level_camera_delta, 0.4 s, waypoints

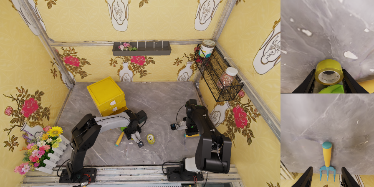R 298 801 361, 14 99 0, -2 0 100, 51. L -62 867 359, 0 100 1, -85 0 -52, 48. Camera 885, -1 76 65, 100 2 0

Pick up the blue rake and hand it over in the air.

R499502500500500500499 L499485499499500500495
